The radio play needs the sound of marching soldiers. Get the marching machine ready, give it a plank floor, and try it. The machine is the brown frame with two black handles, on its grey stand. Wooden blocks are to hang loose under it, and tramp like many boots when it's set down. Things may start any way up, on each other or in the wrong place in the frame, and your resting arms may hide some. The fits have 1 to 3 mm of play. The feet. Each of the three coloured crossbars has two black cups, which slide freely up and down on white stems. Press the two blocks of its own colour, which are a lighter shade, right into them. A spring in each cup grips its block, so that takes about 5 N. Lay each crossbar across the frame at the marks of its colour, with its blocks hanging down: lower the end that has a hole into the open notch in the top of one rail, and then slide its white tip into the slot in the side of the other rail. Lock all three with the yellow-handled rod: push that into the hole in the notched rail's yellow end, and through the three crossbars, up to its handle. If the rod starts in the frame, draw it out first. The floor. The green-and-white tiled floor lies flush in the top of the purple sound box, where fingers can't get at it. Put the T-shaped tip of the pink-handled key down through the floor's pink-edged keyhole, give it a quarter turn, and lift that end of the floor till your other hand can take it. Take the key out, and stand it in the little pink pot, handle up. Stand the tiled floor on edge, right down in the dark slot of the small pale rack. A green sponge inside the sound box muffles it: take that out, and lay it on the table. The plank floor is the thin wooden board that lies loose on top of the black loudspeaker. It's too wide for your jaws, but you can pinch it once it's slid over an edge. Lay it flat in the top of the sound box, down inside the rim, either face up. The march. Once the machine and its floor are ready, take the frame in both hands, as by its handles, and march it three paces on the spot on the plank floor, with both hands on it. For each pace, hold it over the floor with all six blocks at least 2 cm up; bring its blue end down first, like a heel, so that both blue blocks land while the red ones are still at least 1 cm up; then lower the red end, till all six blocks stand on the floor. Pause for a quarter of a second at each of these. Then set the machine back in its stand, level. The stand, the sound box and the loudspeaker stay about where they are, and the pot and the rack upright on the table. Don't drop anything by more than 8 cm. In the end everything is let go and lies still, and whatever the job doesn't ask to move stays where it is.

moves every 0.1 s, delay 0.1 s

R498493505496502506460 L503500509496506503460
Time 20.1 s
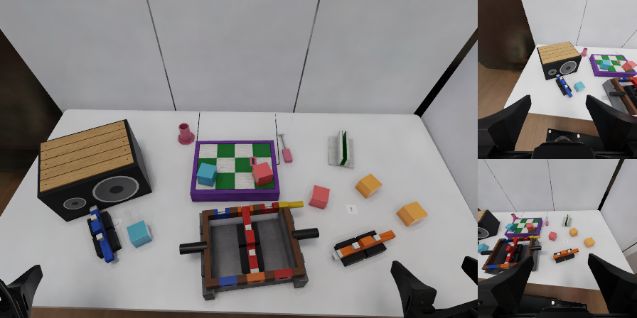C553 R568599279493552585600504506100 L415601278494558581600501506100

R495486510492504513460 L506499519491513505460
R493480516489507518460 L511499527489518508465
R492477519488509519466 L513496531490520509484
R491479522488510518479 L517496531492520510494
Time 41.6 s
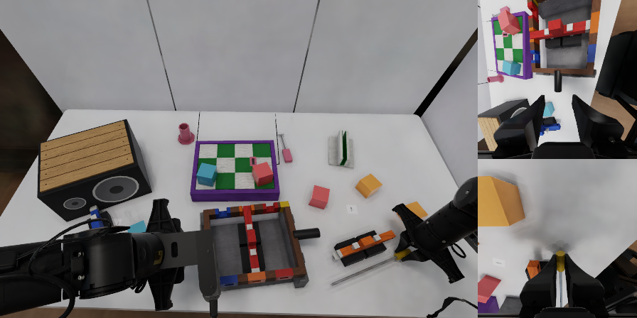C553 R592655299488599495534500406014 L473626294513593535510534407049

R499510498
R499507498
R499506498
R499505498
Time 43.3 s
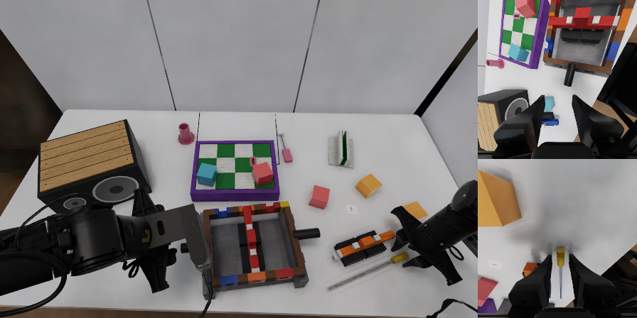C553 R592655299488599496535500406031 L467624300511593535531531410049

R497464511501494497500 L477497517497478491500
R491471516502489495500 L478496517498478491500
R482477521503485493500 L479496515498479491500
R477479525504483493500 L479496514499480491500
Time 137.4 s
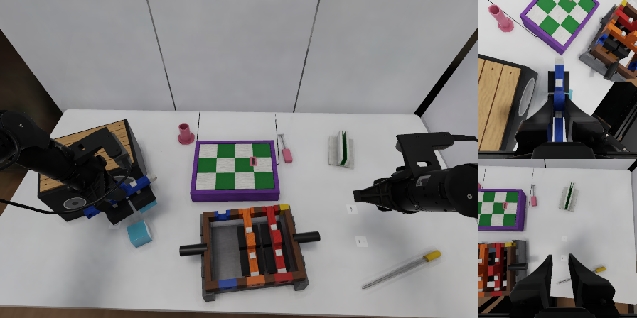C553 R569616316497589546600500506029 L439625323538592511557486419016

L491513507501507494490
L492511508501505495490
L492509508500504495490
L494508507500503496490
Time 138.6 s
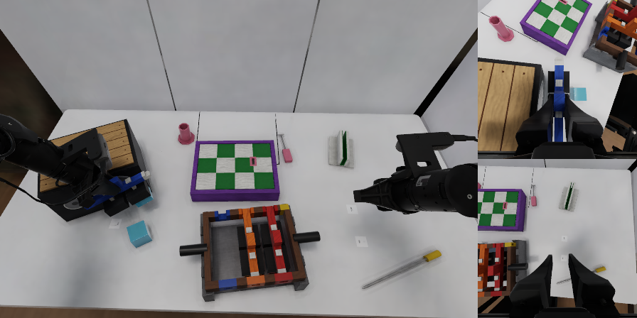C553 R569616316497589546600500506029 L433631330549586511543486411016

L500504498497499498490
L500504498497499498490
L501503498
L501502498
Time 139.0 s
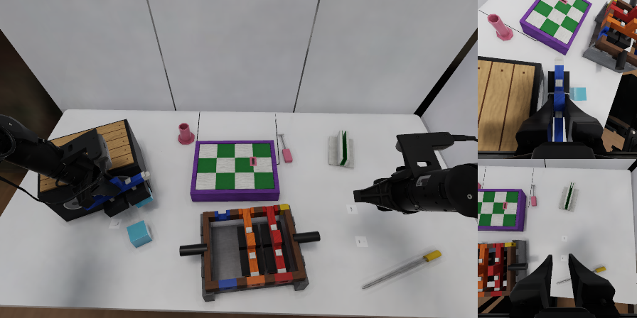C553 R569616316497589546600500506029 L433631330550586509544485411016

hold
hold
hold
L508502491
L516502483500501500490
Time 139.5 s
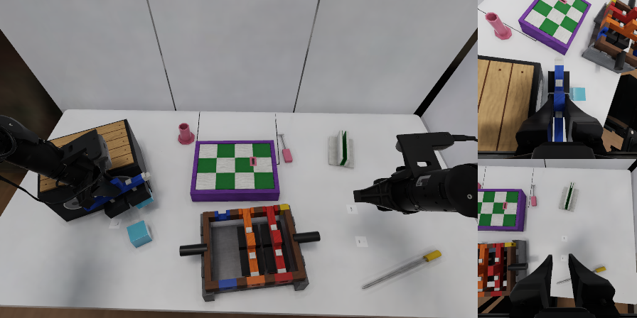C553 R569616316497589546600500506029 L433631329550586509544483412016

L521503477
L523502476
L523502477
L522502478
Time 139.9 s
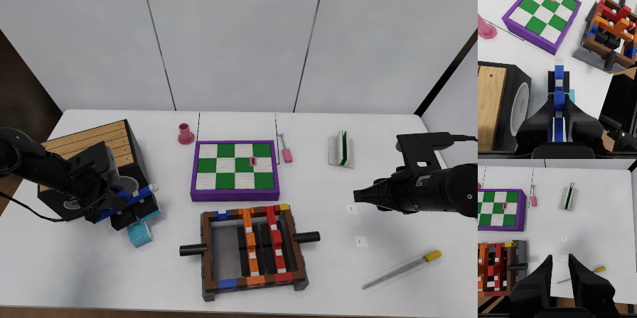C553 R569616316497589546600500506029 L439633321551586506542481411016

L514502486
L506503494
L501506500
L500508502
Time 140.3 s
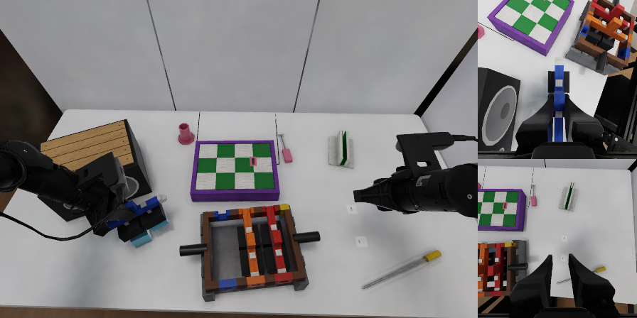C553 R569616316497589546600500506029 L444633316551586507542481411016

L500511501
L501514501
L501512500
L501508499
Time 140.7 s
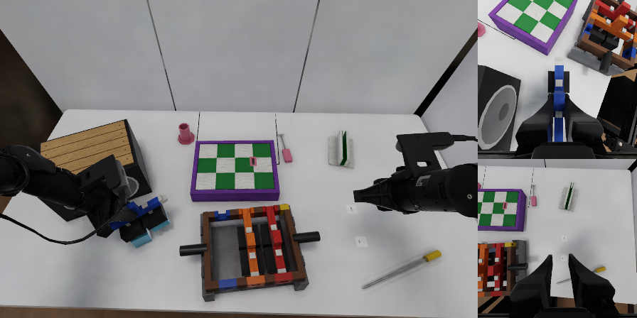C553 R569616316497589546600500506029 L444636317551585508544482412016

L504505498
L506504497
L507504497
L507503498
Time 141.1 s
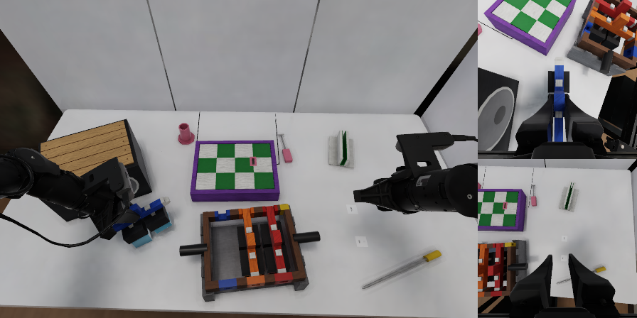C553 R569616316497589546600500506029 L445637316551586508543482411016

L505502499
L502501499
L502503499502499505490
L504504499503499509490
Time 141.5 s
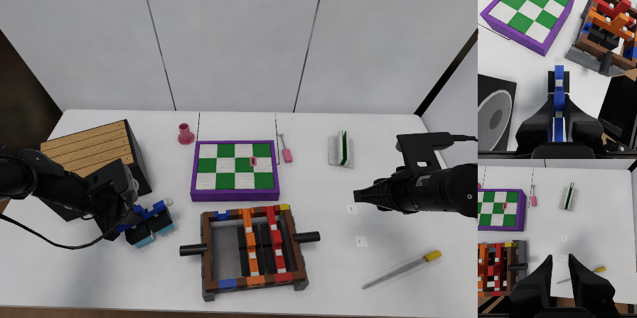C553 R569616316497589546600500506029 L446637316551586508542483411016

L506508498505499516490
L505511498508499522490
L501515500507499517490
L497516502505499510490
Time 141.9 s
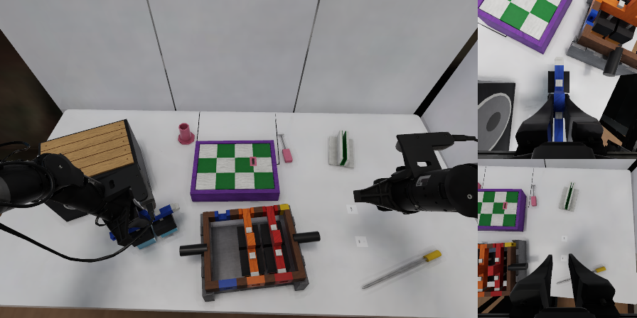C553 R569616316497589546600500506029 L449639315539591510544491411016

L494519499502501506490
L493522495500501505490
L494518494499502504490
L494519490497503504490
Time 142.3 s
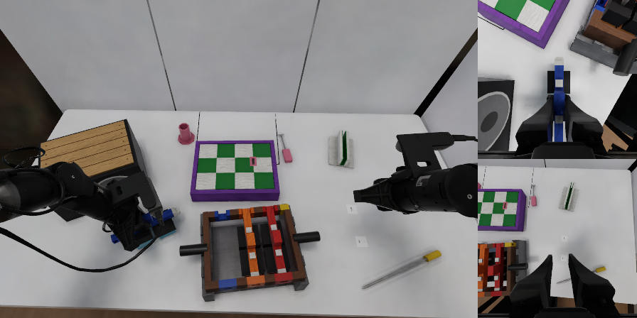C553 R569616316497589546600500506029 L449644314532594512546496411016

L494518487496503504490
L494517486495503504490
L494519484494503504490
L493520482494503504490
L493522480493503504490
L492524478492504505490
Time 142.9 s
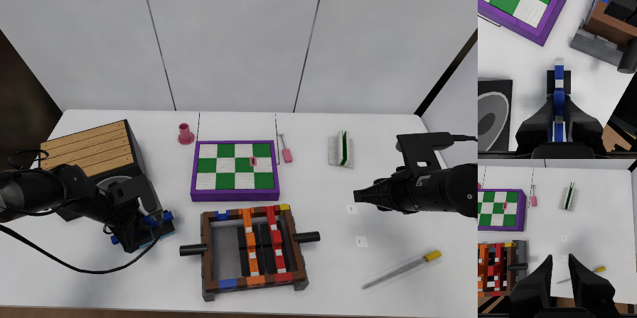C553 R569616316497589546600500506029 L448645314531594512544497410016

L492524477492504505490
L492523478492503505490
L493522479492503504490
L493521479492503504490
L493521479493503504490
L492521480493503504490
L492521480493503504490
L493521479493503504490
L493521479493503504490
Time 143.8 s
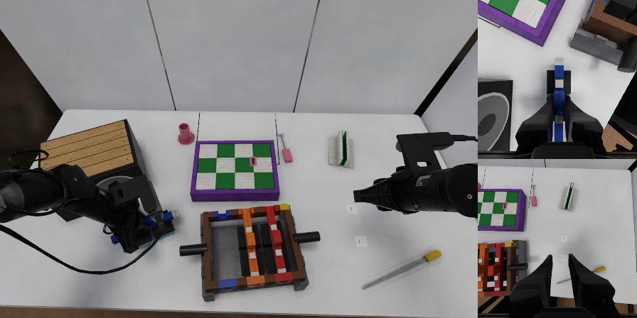C553 R569616316497589546600500506029 L448645314531594512543497410016

R489496508499493499514 L497510489498501502490
R478493516499486498514 L500499499503500500490
R476492517499485498507 L501498500503500500490
R471493517498482498500 L500500498502500500529
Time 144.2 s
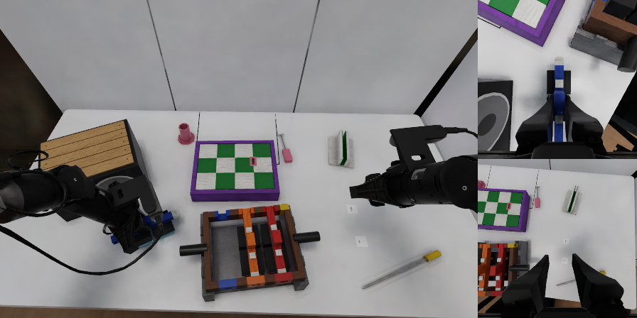C553 R566615320495588547599499513042 L448645314532594513543498410016

R467494518497480497500 L500501498502500501529
R473496514497483497500 L499501498502500501521
R470496514497483497500 L494487497
R466496514497481497500 L489474496
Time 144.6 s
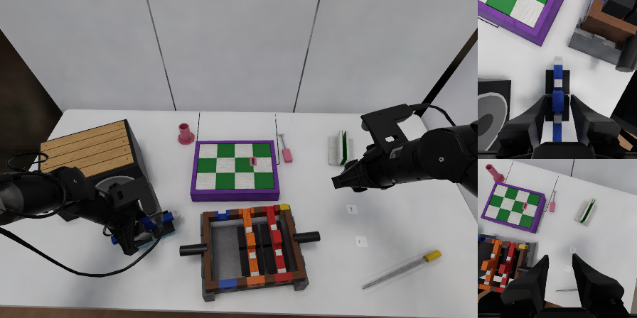C553 R557612326488589544595497531043 L449645313532594513543497410043

R470497511497484498500 L490475495
R468498510498482498500 L487474496501500502500
R464499511498481498500 L485472497501498502500
R468499509498483498500 L487476499501498502500
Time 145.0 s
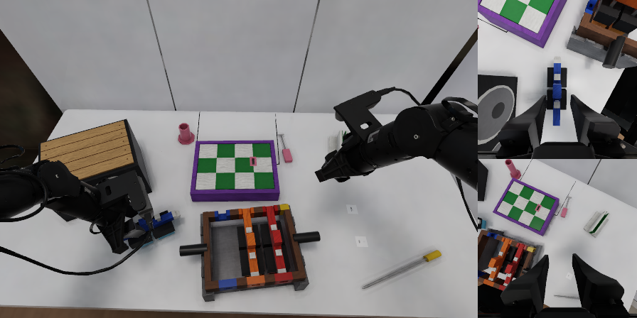C553 R547611331482590540588496548043 L446637312532594513544498410043

R466500508498483498500 L483482502501493502500
R462500507498481497500 L479488505501488502500
R466501505498483498500 L480491505502488502500
R464501504499482498500 L479492506502486503500
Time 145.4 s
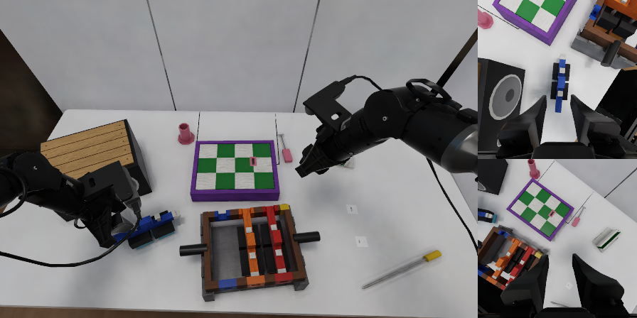C553 R536611335477591535577495563043 L441632312531594515552497414043

R461502503499481498500 L476493507502484503500
R465502502499483498500 L478494507502485503500
R463503500499482498500 L477494507502484503500
R460504499499481498500 L475493507503483503500
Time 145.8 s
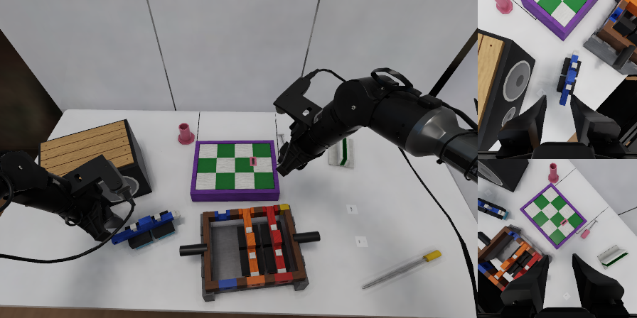C553 R525611337472591531564494576043 L435630314527594519565497424043

R464504499499483498500 L477493506503485502500
R463504497499482499500 L476492506503484502500
R460505495499481499500 L474492506503483503500
R464505494499483499500 L477493505503485503500
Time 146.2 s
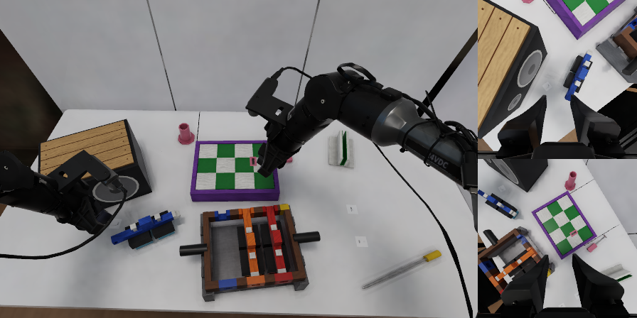C553 R513613338468591525549493587043 L429629315522595524578497438043

R462506492499482499500 L476492505503484503500
R460507491499481499500 L474491505504483503500
R464506491499483499500 L476491505504484503500
R463507488500482499500 L475491504504484503500
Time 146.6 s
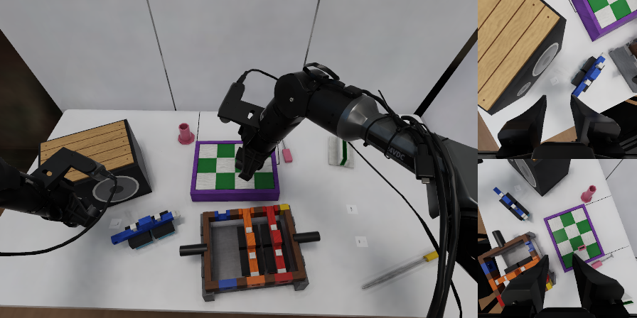C553 R501615338464591519532493595043 L422628315516595527588498453043

R461508486500481499500 L473491504505483503500
R464507486500482499500 L475491504505484503500
R463508483499482499500 L475490504505484503500
R462509482499481500500 L473490503505483503500
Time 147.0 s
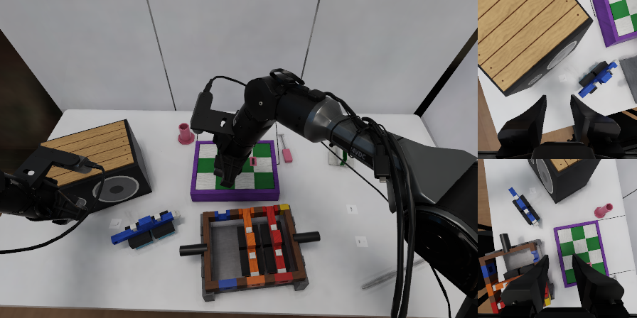C553 R490617336462591514516492598043 L416627315512595530595498468043

R465509482500482500500 L475490503505484503500
R465510480500482500500 L474489503506484504500
R464510478500481500500 L473489503506483504500
R467509478500482500500 L474489503506484504500
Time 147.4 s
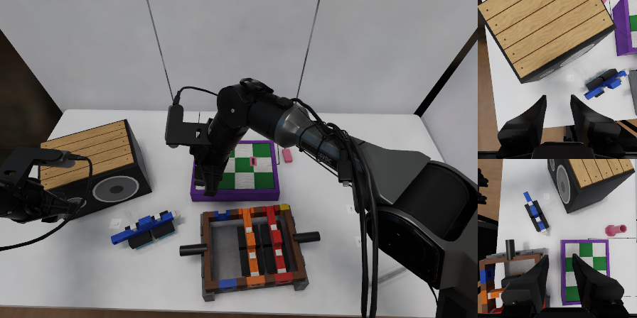C553 R479620332459591507498491600043 L410625314506595532599499486043

R467510475500482500500 L474489502506484504500
R466511473500481500500 L473488501506483504500
R469511475500482500500 L474488501506485504500
R469512472500482500500 L474487500507484504500
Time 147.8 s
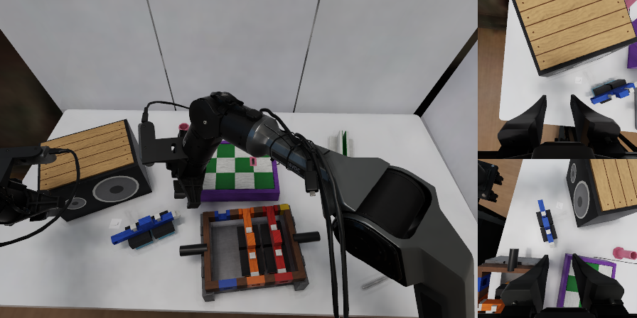C553 R466624325458591500477490597043 L403624313498594534600499507043

R470512471500482501500 L474487499507484504500
R472511471500482501500 L475487499507485504500
R481507478499487500500 L481490501506490504500
R491503487499493500500 L480489500506489505500
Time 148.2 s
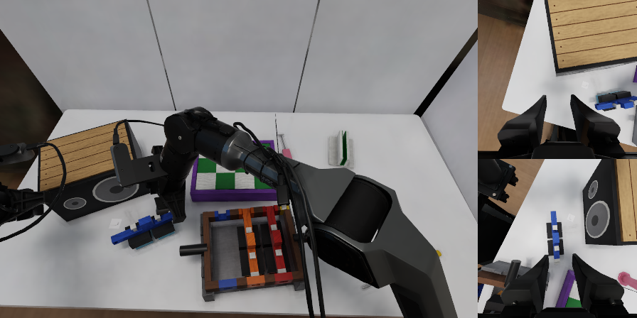C553 R457628318457590493461489591043 L397622312492593536597499524043

R497500493499496499500 L478488499506487505500
R499499495 L476488498506486505500
R499500495 L481489499505490505500
R500501495 L484489500505492504500
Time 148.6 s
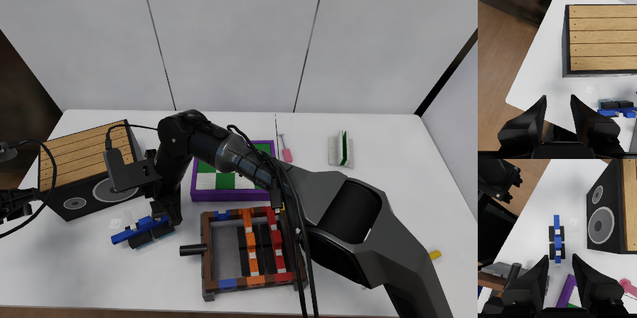C553 R455628317458590491458489590043 L392620310487592536593499537043

R500501495 L485489501505493504500
R499500496 L484489500505493505500
R499500498 L485490500505493505500
L485490500505493505500
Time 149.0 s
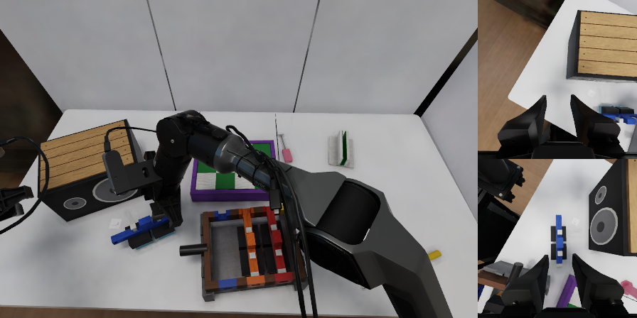C553 R455628316459590490456490589043 L389619309484592537589498545043

L485490500505493505500
L487490501505494505500
L489491502504496505500
L491492503504498505500
